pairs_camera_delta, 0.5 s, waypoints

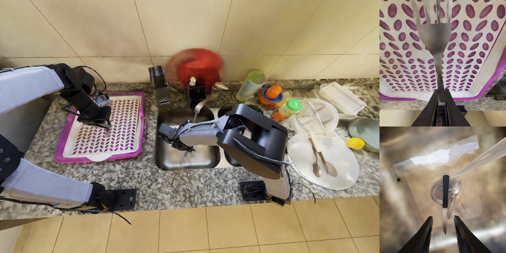R -28 93 653, 2 18 98, 97 24 -7, 42. L -364 -5 525, -1 53 85, 99 -8 6, 13. Camera 562, 3 -42 -91

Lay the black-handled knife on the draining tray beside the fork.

R: position x=+4 y=+0 z=+0 rotation rx=-0.1 ry=+1.1 rz=+0.0 grip=-1 | L: position x=+2 y=+5 z=-7 rotation rx=-1.0 ry=+0.1 rz=-0.1 grip=-13
